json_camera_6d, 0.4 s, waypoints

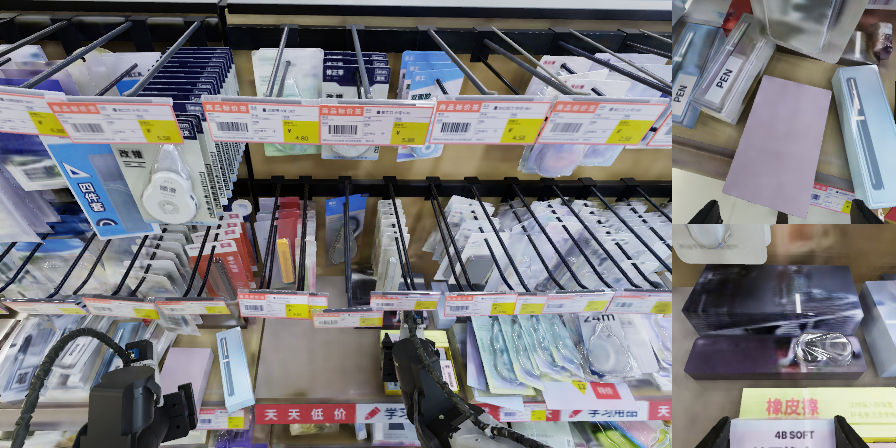R 133 232 725, -1 -27 96, 100 1 2, 57. L -281 284 588, -19 4 98, 97 -17 19, 73. Camera 737, 2 -72 -70
{"right": {"position": [0.133, 0.232, 0.725], "rotation": [0.017, -0.962, -0.273, 1.000, 0.013, 0.017], "gripper": 0.057}, "left": {"position": [-0.281, 0.284, 0.588], "rotation": [-0.174, -0.985, 0.005, 0.966, -0.170, 0.194], "gripper": 0.073}}

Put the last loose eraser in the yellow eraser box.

{"right": {"position": [0.139, 0.263, 0.736], "rotation": [-0.003, -0.968, -0.251, 1.000, -0.001, -0.008], "gripper": 0.052}, "left": {"position": [-0.281, 0.284, 0.589], "rotation": [-0.174, -0.985, 0.005, 0.966, -0.170, 0.193], "gripper": 0.074}}
